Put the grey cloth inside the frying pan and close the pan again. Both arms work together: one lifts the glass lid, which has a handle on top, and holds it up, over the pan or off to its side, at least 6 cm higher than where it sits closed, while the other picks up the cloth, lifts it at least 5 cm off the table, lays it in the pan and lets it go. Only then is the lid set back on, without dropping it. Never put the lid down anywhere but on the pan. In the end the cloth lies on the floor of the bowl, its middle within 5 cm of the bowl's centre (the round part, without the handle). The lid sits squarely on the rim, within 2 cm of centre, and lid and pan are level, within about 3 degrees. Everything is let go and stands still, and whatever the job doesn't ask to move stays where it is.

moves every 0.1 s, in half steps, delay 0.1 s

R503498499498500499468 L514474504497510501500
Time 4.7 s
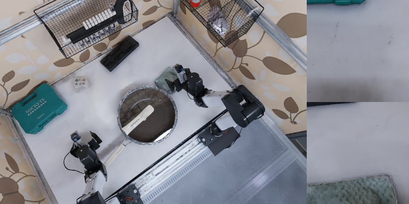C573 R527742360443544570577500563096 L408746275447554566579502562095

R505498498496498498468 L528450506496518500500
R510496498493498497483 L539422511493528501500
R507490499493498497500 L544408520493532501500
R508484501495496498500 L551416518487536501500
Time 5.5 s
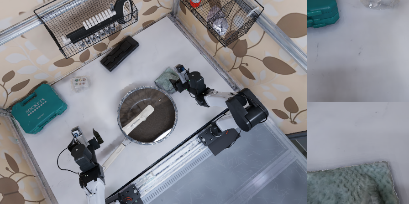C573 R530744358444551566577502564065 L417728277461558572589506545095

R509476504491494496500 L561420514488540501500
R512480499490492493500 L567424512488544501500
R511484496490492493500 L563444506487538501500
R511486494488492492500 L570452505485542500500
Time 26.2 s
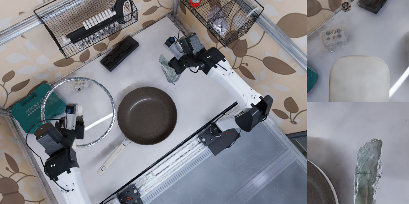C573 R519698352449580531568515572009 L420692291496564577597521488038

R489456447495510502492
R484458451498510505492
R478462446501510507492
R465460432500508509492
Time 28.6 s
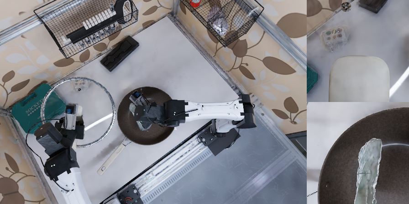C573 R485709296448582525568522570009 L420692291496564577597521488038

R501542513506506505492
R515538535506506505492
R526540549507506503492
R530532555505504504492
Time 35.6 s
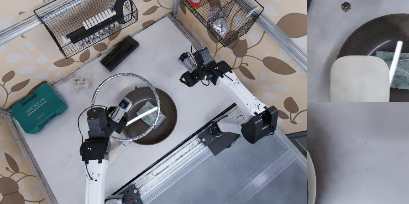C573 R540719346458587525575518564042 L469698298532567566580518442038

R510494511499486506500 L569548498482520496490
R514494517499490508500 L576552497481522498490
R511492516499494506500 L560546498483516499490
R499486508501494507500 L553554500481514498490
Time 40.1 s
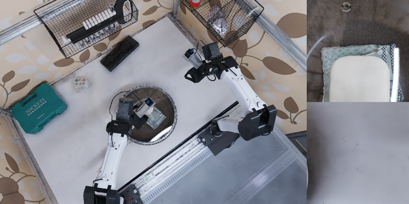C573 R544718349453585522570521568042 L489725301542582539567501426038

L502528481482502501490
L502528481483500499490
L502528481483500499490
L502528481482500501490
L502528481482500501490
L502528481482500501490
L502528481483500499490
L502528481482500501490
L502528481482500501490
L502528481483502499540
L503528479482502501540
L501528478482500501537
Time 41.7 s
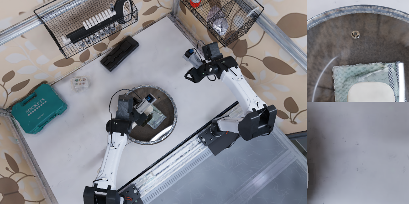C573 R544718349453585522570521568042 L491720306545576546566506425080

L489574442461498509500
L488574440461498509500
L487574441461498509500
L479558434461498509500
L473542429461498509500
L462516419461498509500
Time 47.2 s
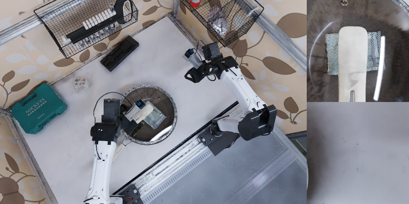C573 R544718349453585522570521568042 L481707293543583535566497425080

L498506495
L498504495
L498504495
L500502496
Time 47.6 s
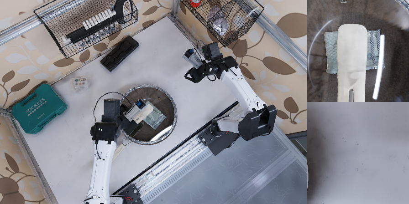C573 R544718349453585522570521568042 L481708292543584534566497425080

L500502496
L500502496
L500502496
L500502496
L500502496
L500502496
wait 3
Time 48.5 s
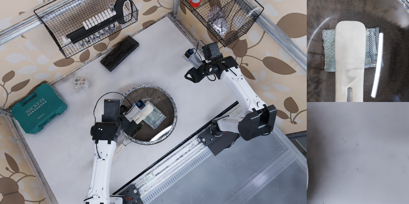C573 R544718349453585522570521568042 L481708292543584533566495425080

hold
hold
hold
hold
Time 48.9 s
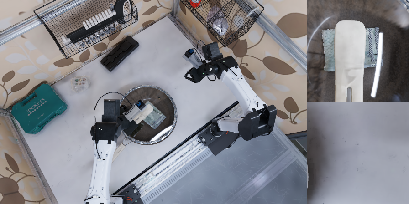C573 R544718349453585522570521568042 L481709292543584533566495425080

done
